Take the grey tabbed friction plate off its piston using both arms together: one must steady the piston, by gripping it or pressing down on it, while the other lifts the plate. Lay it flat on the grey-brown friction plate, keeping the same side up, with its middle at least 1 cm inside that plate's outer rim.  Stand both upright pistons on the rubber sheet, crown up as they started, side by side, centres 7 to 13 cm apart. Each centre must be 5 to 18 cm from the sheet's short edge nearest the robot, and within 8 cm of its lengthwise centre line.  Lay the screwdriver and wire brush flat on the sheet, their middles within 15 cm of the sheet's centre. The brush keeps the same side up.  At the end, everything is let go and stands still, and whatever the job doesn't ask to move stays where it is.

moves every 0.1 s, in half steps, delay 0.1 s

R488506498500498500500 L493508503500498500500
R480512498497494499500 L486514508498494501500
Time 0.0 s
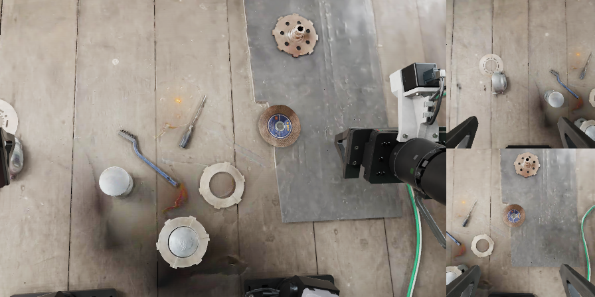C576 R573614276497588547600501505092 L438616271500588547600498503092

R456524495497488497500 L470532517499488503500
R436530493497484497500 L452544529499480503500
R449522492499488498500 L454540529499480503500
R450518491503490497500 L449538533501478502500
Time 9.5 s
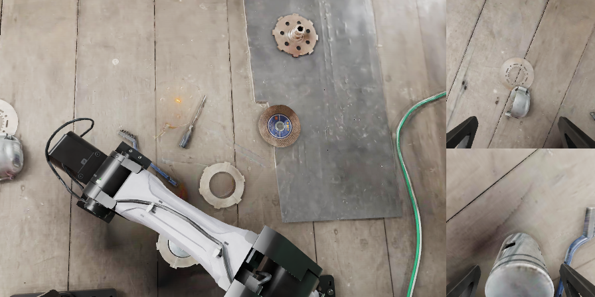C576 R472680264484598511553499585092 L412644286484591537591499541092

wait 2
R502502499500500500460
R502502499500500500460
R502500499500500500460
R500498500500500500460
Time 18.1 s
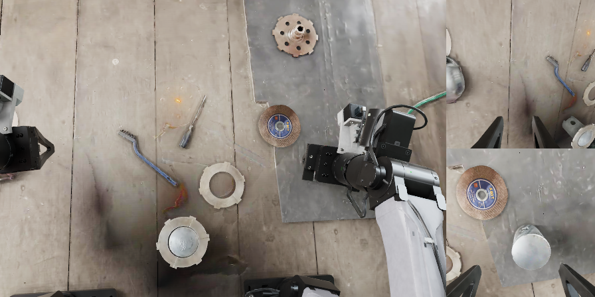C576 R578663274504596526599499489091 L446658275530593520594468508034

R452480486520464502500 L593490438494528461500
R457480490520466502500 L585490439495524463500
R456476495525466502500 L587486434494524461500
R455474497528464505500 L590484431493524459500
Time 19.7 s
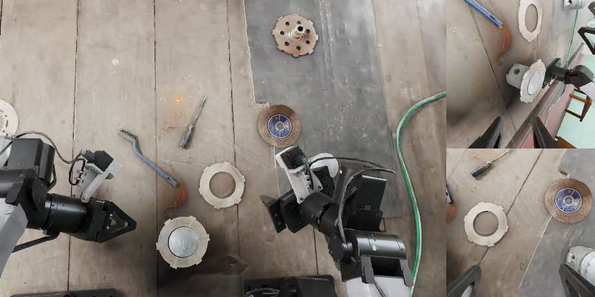C576 R554665262469585543584503554091 L484664243577562485561421490034

R432476479531446521500 L524468479498502479500
R433476476532444523500 L518470481497500484500
R434476474531444526500 L514472483496500485500
R435476471529444527500 L514474481496500486500
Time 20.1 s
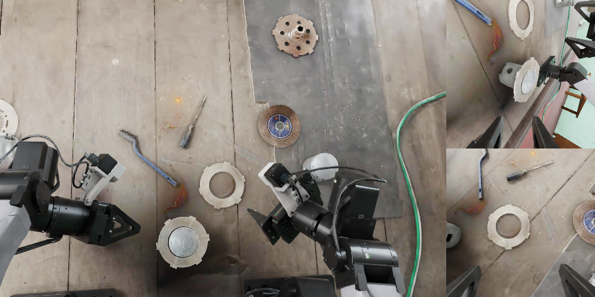C576 R546666258451578540568505573091 L485663242580558485557419489034

R435476469530446529500 L514474483496500486500
R438476468528446529500 L514474481494500487500
R439480465524446531500 L514474481494500487500
R440480463522446532500 L512474482496500486500
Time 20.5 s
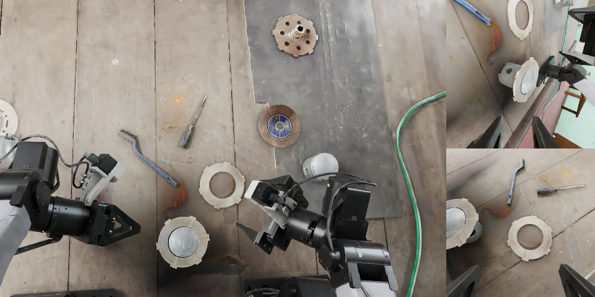C576 R538666253435568533548504588091 L485663242580558485557419489034

R441484458519446533500 L512474482496500486500
R442484455517446534500 L514474481494500487500
R443484455515446535500 L514474481494500487500
R450484454513450536500 L512474482494498487500
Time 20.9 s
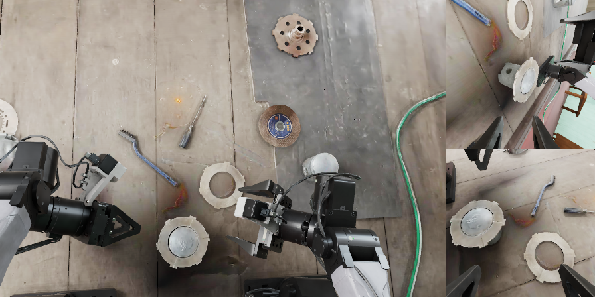C576 R531667248421559517524504597091 L485663242580558485557419488034

R456482458512456534500 L512474482494498487500
R462480462511464530500 L512474482494498487500
R472474471508476525500 L512474482494498487500
R477476473503482523500 L512474482494498487500
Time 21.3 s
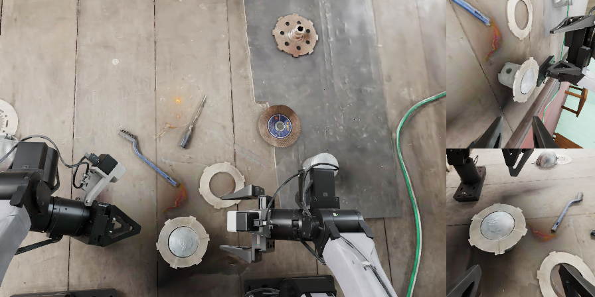C576 R526669244414551501503503600091 L485663242580558485557419488034

R481478476501484522500 L511478484495500489500
R479480472496484521500 L508484488495500493500
R479480472496484521500 L505490491
R483476477497488519500 L504494494
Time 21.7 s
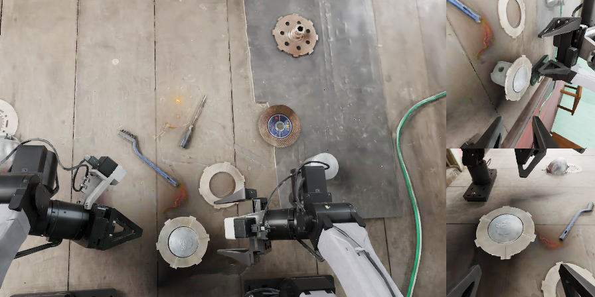C576 R524670241412547494494500600091 L487661240583554485553416490034

R485476480495490518500 L502496495
R485476480495490518500 L502496495
R487474484494492516500 L502496495
R490470487495496513500 L502496495
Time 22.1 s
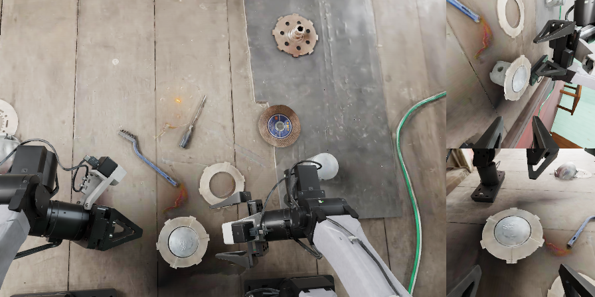C576 R522671239411544488486499599091 L487660240583554485553416490034

R492468492495500513500 L502496495
R493468494495500513500 L502496495
R491468495494500511500 L503498497
R493468494492502512500
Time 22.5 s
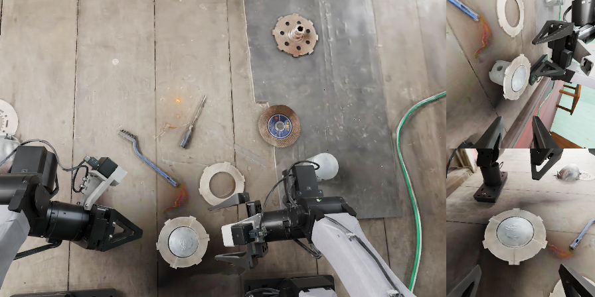C576 R522671238411543486484498599091 L487660240583554484553416490034

R494468496492502512500
R494468496492502512500
R494468496492502512500
R492470497492502512500
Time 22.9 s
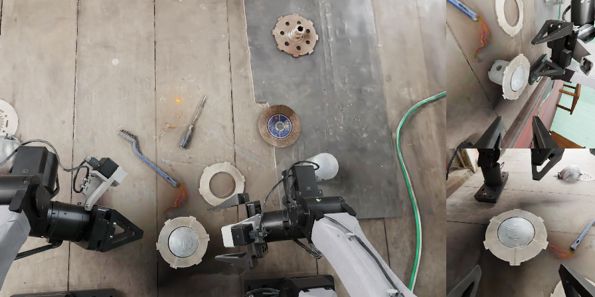C576 R522671238411543486484498599091 L487660240583553484553415490034

R492470497491502510500
R493470499491502510500
R493470499493502509500
R495470498493502509500
R493470499493502509500
R493470499493502509500
R495468498493502509500
R495468498493502509500
R495470498493504509500
R493470499494504511500
R493470499494502511500
R493470499494502511500
R493470499494502511500
R493470499494504511500
R494470501494504511500
R493476499494504511500 L502504499
R492484497494502511500 L504508498
R489504494494502511500 L510518498
R484524489494502511500 L513526501
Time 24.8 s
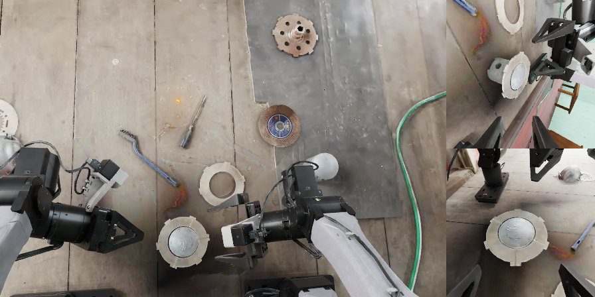C576 R522671238411542486484499599091 L487660239583553483553415492034

R479538487493504509500 L518536505506500499500
R473540492498504510500 L522540510511498500500
R467530503500506511500 L523544514513498499500
R463520510501506513500 L525542518513496499500
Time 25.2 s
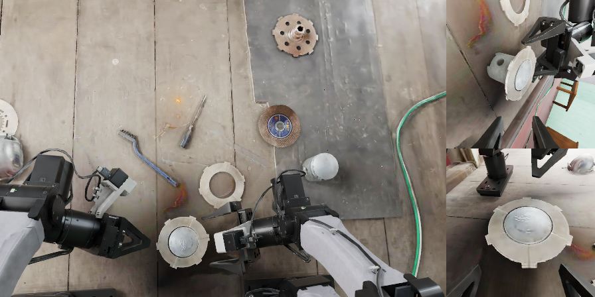C576 R520681233411543483482502598091 L490666235582553479553415495034

R470500517501508513500 L517528525514496498500
R469492520501508513500 L518524527514496498500
R468488516501506513500 L518520527516496497500
R471488508498504512500 L518518521514496498500
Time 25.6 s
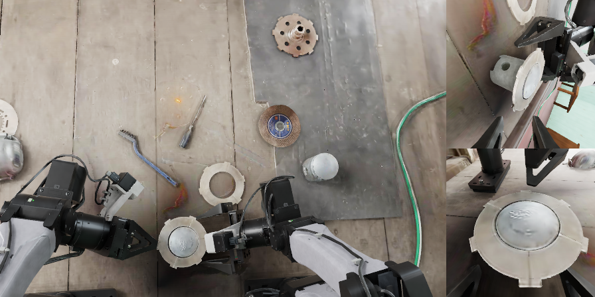C576 R516685234411542485483500599091 L493671234582553479553415495034

R475486508496504511500 L518514523514496498500
R479486511497504508500 L517508525514496498500
R479486507497504508500 L517508525514498498500
R484488503496502506500 L518506523512498497500
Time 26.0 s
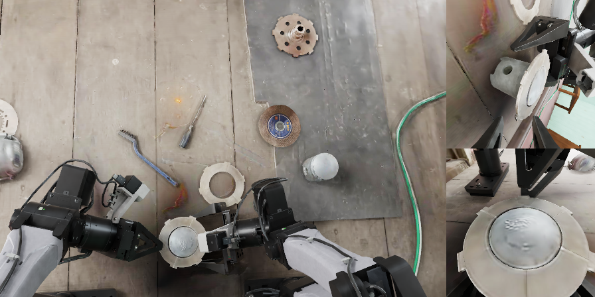C576 R512686234410540485484501599091 L496674233582554480554416495034

R486490504498504505500 L520506522512498497500
R492490506 L517502523514498496500
R495492504 L513500525514496496500
R496492506 L511498526514496496500
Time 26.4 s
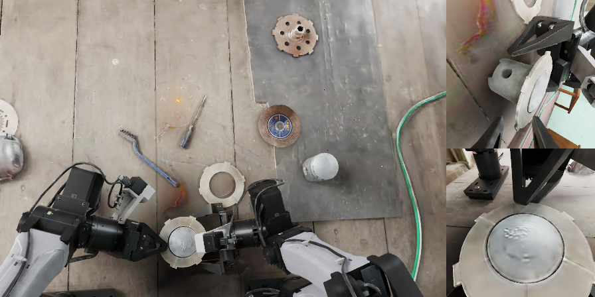C576 R511685233409539485484501599091 L498676233582554480554416495034

R497492503 L509498522514498496500
R499494503 L507498521514500496500
R498494501 L505496522514500496500
R498494501 L505496522514500496500
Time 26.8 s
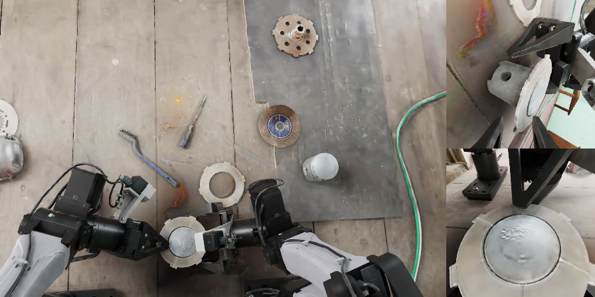C576 R511685234409539486485500599091 L498676233582554480554416496034

R498494501 L505496522514500496500
R498494501 L505496522514500496500
R498494501 L505496522514500496500
R500494500 L505496522514500496500
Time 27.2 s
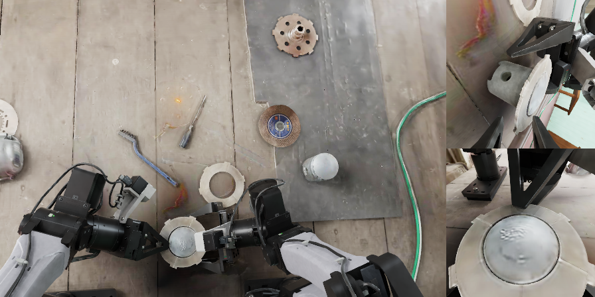C576 R510685234409539486485501599091 L498676233582554480554416496034

R500494500 L504496520512500497500
R498494501 L504496514510500498500
R500494500 L502498510506500499500
R500494500 L501498508
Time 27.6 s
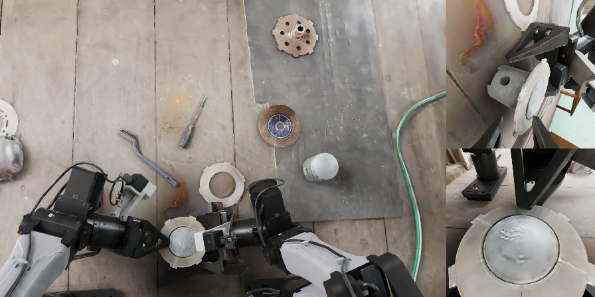C576 R510685234409539486485501599091 L499676235583554482553416493034

R498494501 L501498506
R498494501 L501498506
R500494500 L501498506
R498494501 L501498506
R500494500 L501498506
R500494500 L501498506
R498494501 L501498506
R500494500 L500498504
R500494500 L502498504
R498494501 L502498504
R498494501 L500498504
R500494500
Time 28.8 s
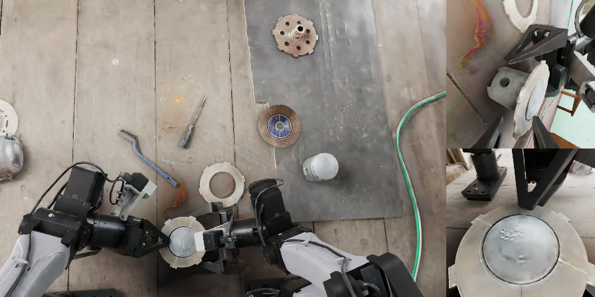C576 R510685234409539486485501599091 L499676235583553483553416492034

R500494500
R500494500498500501460 L501498502502500499466
R500494500498500501460 L501498502502500499466
R500494500499500503460 L501498502502500499488
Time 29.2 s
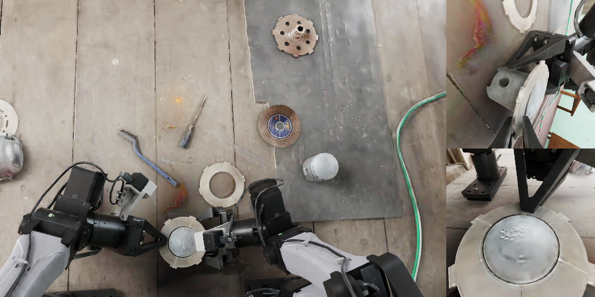C576 R511685234409539486486501599064 L499674235584552483551414492011

R497492499499498503460 L494514502501498508492
R497492499499498503460 L493514503502498510492
R497492499499498503460 L494514502502498510492
R497492499 L494514502502498510492
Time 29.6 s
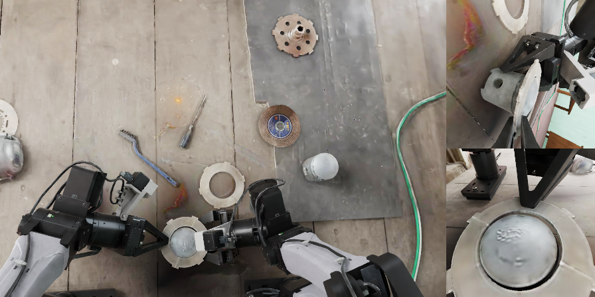C576 R511685234409539487486501599057 L500673235585550483549413492009

R497492499 L493514503502498510492
R497492499 L493516503501498508492
R497492499 L493516503499498509493
R498492501 L493516503499498509493
R496492502 L493514503501498508493
R496492502 L493514503501498508493
R496492502 L493516503499498509493
R496494502 L494514502499498509493
R496498502 L494510502501498508493
R496500502 L494506502501498508493
R498504501 L494500502499498509493
R497504499 L496492502499498509493
